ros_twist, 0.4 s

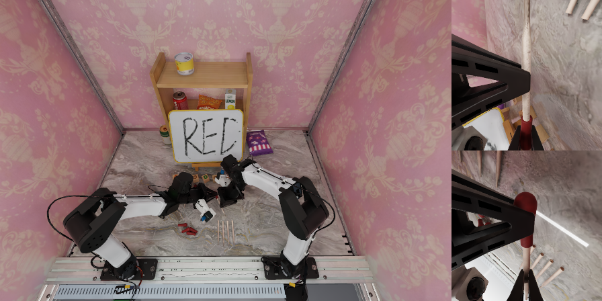R 220 -46 84, -22 45 -87, 34 -80 -50, 5. L 272 -12 78, 31 -79 -53, -24 47 -85, 11. Camera -122 -64 874, 63 0 -78, -1 -100 -1

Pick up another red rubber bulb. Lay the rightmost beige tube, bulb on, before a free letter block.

right_twist: {linear: {x: -0.001, y: 0.000, z: 0.000}, angular: {x: 0.01, y: 0.01, z: 0.00}}
right_gripper: {position: 0.000}
left_twist: {linear: {x: 0.002, y: 0.003, z: 0.000}, angular: {x: 0.00, y: 0.00, z: 0.00}}
left_gripper: {position: 0.000}
